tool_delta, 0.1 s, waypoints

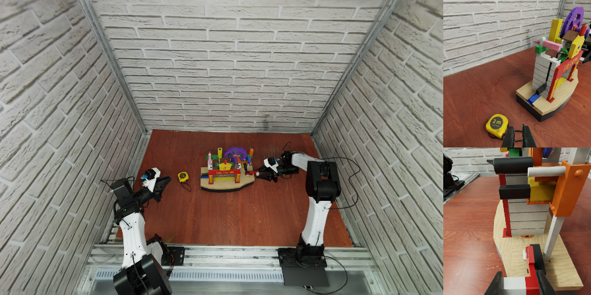R 204 815 469, -97 26 -5, -5 0 100, 33. L -228 707 375, 63 22 74, 76 -1 -65, 8. Camera 915, 1 79 62, 100 -2 0

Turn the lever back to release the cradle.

R495500497501498500515 L500500500500500500499
